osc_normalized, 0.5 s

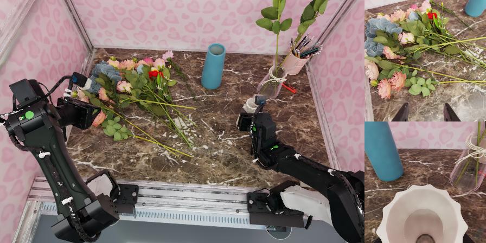R 319 -208 132, 92 2 -39, 3 -100 0, 59. L 210 333 278, 65 -25 -72, -34 -94 1, 41. Camera -122 28 871, 46 3 -89, 6 -100 0

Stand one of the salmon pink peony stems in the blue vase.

[-0.060, -0.010, 0.011, -0.003, 0.005, -0.007, -1.00, 0.000, 0.000, 0.000, 0.000, 0.000, 0.000, 0.12]
